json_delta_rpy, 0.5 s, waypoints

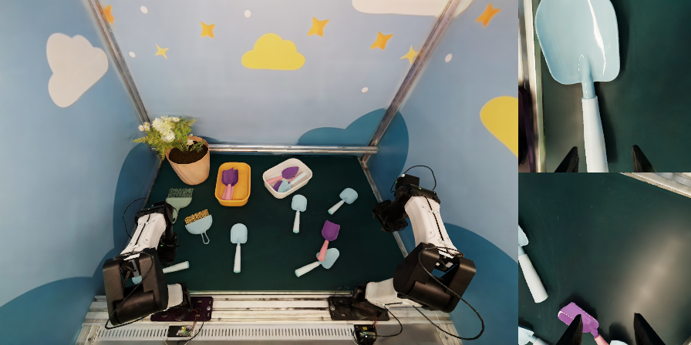R 263 -422 146, 17 -7 -98, -93 -35 -14, 44. L 150 384 58, -21 13 -97, 97 14 -19, 43. Camera -116 70 872, 65 -3 -76, 0 -100 3

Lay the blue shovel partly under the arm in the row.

{"right": {"position": {"x": -0.1, "y": 0.3, "z": -0.3}, "rotation": {"roll": -0.1, "pitch": 0.1, "yaw": 0.0}}, "left": {"position": {"x": -20.0, "y": 6.2, "z": -3.6}, "rotation": {"roll": 2.9, "pitch": 0.6, "yaw": 7.4}, "grip": 0.49}}
